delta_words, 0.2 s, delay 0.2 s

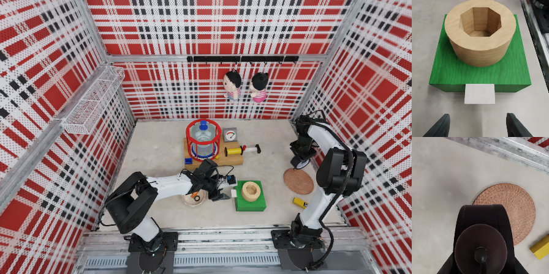R 490 713 485, 27 96 -3, 32 -12 -94, 44. L 104 759 327, 76 65 1, 0 0 -100, 60. Camera 837, 0 75 66, 100 -1 0

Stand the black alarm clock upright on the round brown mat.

R right 6 down 12 near 45 tipnear 3 cw 13 close 11 L right 0 close 1
